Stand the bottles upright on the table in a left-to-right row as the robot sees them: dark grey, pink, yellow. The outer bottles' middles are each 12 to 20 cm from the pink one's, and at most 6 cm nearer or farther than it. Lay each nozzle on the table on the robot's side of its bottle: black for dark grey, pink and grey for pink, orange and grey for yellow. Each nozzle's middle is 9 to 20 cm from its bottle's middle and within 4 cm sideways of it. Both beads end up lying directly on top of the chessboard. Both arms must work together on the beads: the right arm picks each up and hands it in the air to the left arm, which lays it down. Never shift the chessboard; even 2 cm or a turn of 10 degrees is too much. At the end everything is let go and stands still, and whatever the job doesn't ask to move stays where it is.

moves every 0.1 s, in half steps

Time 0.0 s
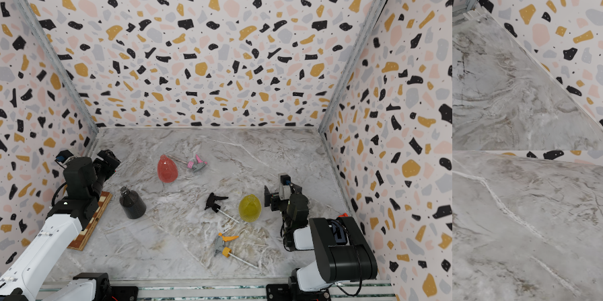C550 R554702375486529595598493517092 L398662371471535589570445545092

R525514465477502484500
R550526427452506466500
R576518384432508456464
R593526355411510449464
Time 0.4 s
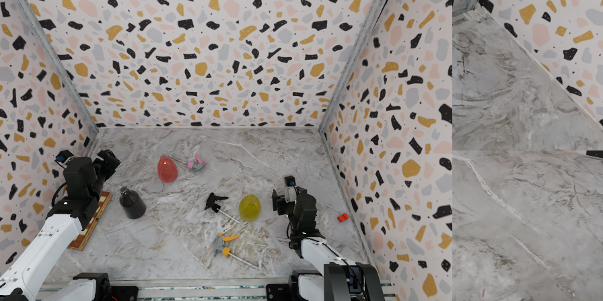C550 R561697367493539592597483515067 L398662371471535589570445545092

R602544333390510454480
R610546308372512458500
R612536284363512470500
R607522266360512484500
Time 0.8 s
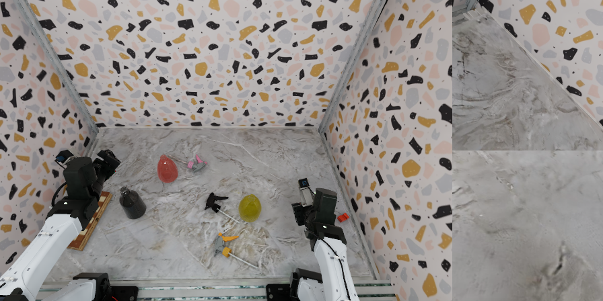C550 R578698349512573567595472514056 L398662371471535589570445545092

R595514259361512505500
R573508262367512525500
R566518302394514539500
R567516343422518544500
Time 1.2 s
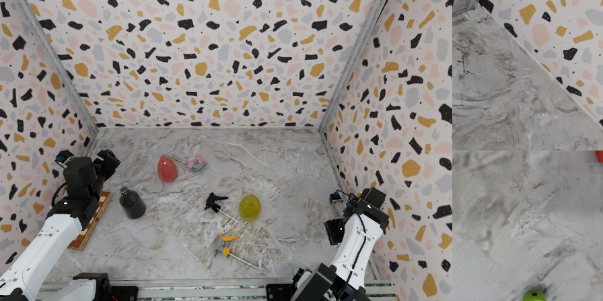C550 R598698319511599513599488507056 L398662371471535589570445545092

R537530400455512535500
R506540446478506526500
R481532477490496516500
R479520485495496511500
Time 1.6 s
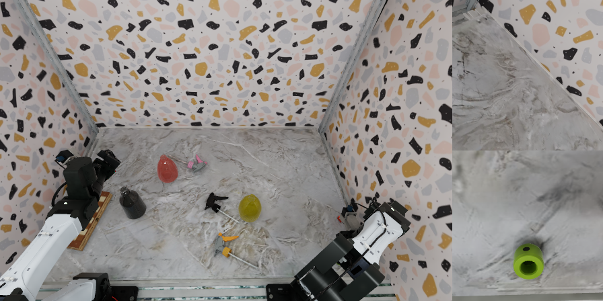C550 R603703310500600499600500501056 L398662371471535589570445545092

R487506493499498506500
R489502493
R489500493499498506500
R487500493499498506500
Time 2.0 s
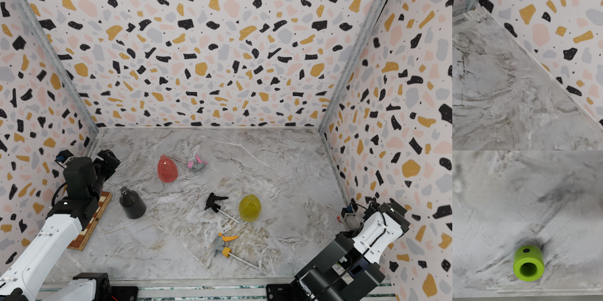C550 R603704310500600499600500502056 L398662371471535589570445545092

R487500493499498506500
R487500495499498506500
R489500495
R493500496
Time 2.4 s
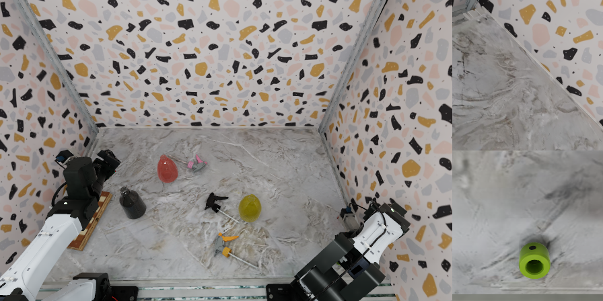C550 R602704310498600499600502503056 L398662371471535589570445545092

R494500499
hold
hold
hold
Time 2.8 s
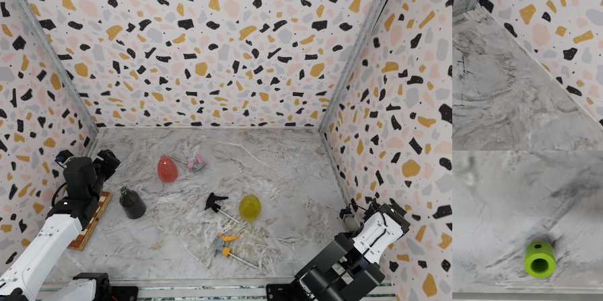C550 R601704309497600498600503503056 L398662371471535589570445545092

hold
R524534503504500493500
R544570504507500487500
R540592503507500489500
R533592508504500493500
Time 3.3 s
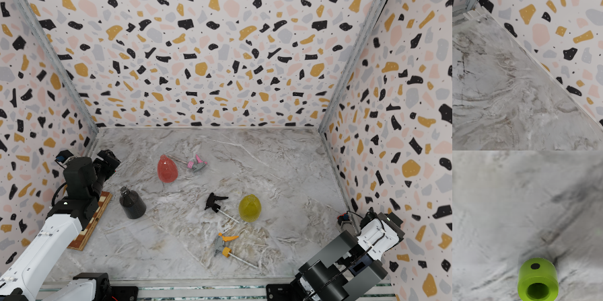C550 R602713307497600498600503501056 L398662371471535589570445545092

R521564509503498495500
R513542507501498496500
R506528501500500500500
R499524498497500503500
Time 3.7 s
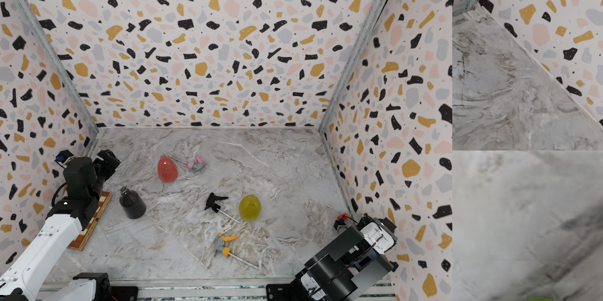C550 R601721307496600498600505502056 L398662371471535589570445545092

R499520498497500503460
R502512499500500502460
R500510498500500502474
R499510498499500504488
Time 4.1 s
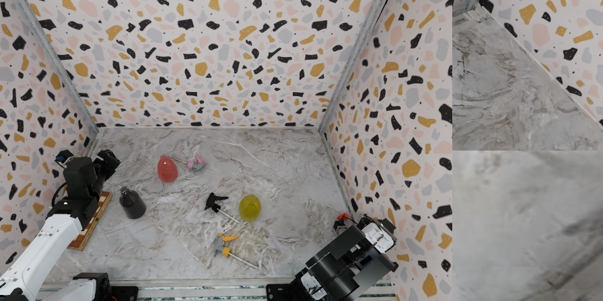C550 R601722307496600498600504502024 L398662371471535589570445545092

R499510498497500503489
R499510498498500501489
R499510498 L509496504503504495500
R499510498 L517492508507508489500
R498466510502502500490 L554490496513528470500
R495422519507502497490 L588486483521544454500
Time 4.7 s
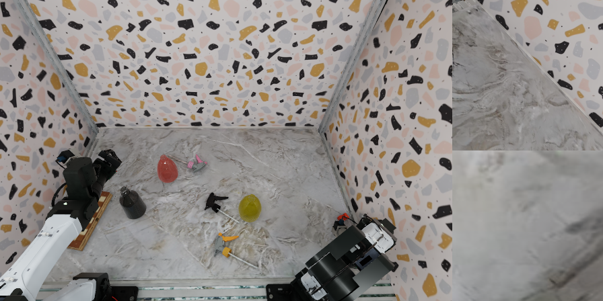C550 R601721307495600498600505502024 L401663371478535591569439540092

R464396559535498492490 L616484467524560442463
R434388600561494485490 L631476458524568434463
R390408620577484497490 L638474454522574433480
R372426627582478511490 L641474450517578434500
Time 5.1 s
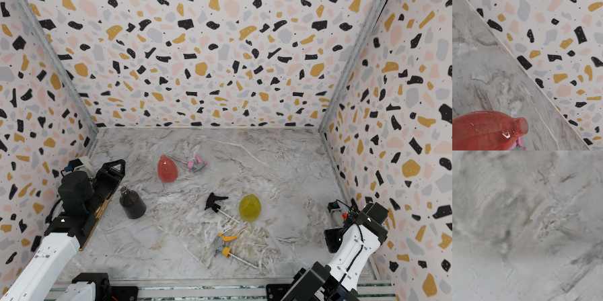C550 R591704321504596528599492511024 L418663365516527595554417514056

R368438628580472527490 L640474446512582439500
R372432635581468531490 L636470443509586443500
R372418637582462537490 L633470438508590448500
R367408633583456542490 L630472436505592452500
